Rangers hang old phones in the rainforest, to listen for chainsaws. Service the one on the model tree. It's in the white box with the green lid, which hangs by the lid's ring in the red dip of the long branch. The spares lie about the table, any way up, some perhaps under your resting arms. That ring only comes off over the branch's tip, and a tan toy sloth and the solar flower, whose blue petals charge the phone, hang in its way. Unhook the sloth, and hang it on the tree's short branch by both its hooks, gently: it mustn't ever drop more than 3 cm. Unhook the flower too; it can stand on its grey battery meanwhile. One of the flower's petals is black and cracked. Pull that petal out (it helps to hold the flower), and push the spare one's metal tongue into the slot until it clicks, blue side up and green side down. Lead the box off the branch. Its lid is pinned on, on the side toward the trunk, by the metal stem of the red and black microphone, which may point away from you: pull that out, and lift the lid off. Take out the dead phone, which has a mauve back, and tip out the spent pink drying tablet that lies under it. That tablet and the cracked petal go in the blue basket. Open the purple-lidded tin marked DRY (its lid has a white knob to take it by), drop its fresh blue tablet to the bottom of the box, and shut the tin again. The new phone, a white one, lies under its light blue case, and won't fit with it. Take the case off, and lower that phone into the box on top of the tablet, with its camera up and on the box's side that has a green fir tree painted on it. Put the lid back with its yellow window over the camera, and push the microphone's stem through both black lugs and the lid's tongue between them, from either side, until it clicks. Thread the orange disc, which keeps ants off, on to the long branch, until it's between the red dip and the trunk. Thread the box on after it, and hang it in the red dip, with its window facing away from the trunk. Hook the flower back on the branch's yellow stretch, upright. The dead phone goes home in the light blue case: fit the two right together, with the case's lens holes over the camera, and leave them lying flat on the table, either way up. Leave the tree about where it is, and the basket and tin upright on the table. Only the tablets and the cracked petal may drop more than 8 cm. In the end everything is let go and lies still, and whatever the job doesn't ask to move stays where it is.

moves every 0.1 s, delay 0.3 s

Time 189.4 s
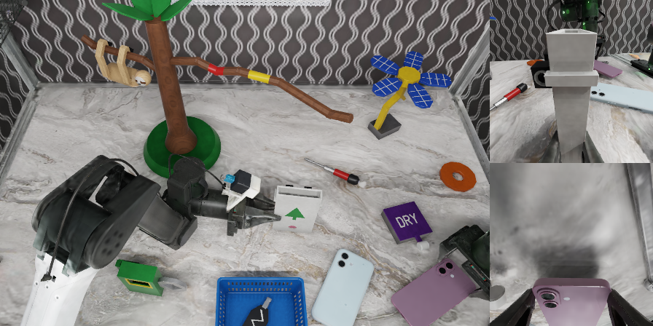C555 R598670304491599495550500413071 L517660333599505489489501401020

R489498488495499506490
R490499488495499506490
R491499489495499505490
R494499492496499503490
R496499494497500502490
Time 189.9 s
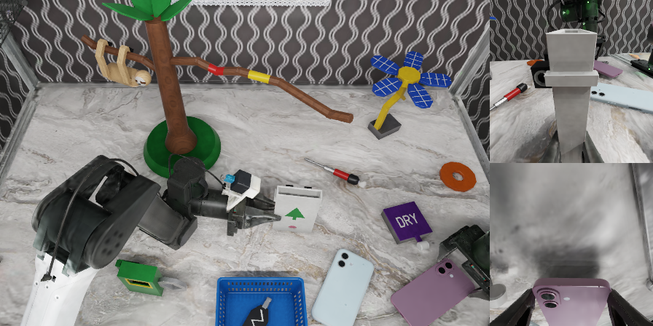C555 R598670304488599495550501413071 L517660333599505489489501401020

R499499498
R500500499
hold
hold
hold
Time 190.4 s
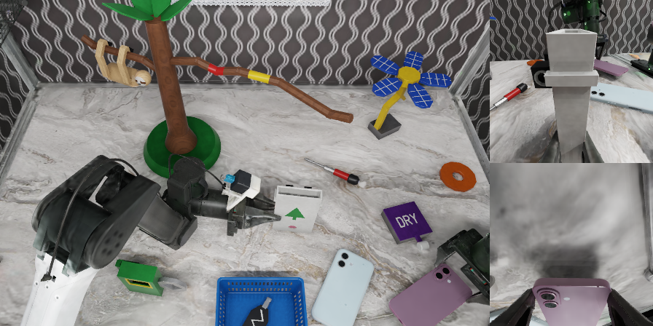C555 R596670302485598491551500414071 L517660333599505489489501401020

R500507500501500501490 L499485499
R501513500 L499471499
R500516500 L493459493505501504490
R499517499 L487448487511502507490
R499512498 L488452487513503505490
R499508499 L486465487513503506490
R499505499 L483486486510502508490
R499505498 L480495484508502510490
